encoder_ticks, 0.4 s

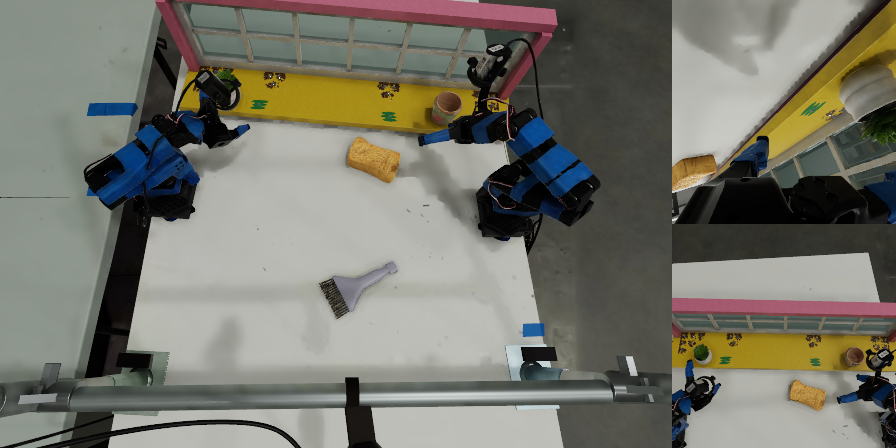R joints 54 -67 62 58 78, 129 -207 101, 47 38 -80, 45 -88 -15, 100. L joints -49 -86 89 35 66, 141 206 76, 59 -53 -61, 80 48 35, 95. Camera -279 -3 668, 33 0 -94, 6 -100 2
2666,1288,2758,2704,2939,100,1489,1068,3058,2451,2794,95

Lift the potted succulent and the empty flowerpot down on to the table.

2870,1409,2714,2603,3084,94,1313,1185,3018,2352,3054,86
